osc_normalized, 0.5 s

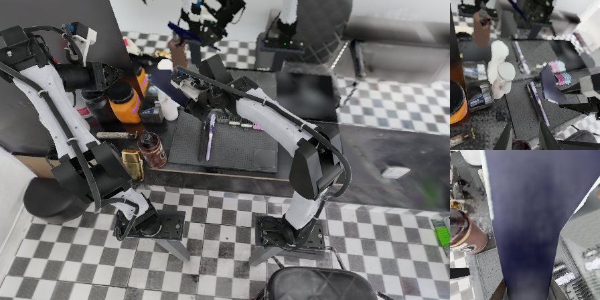R 328 123 225, 34 63 -70, 91 -41 7, 31. L 311 306 359, 69 -49 -53, -34 -87 36, 23. Camera -166 -7 831, 49 1 -87, 6 -100 2

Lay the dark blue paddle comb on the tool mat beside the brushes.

[-0.023, 0.046, -0.232, -0.133, 0.270, -0.465, 1.00, 0.002, 0.003, -0.002, 0.005, -0.004, 0.002, 0.49]
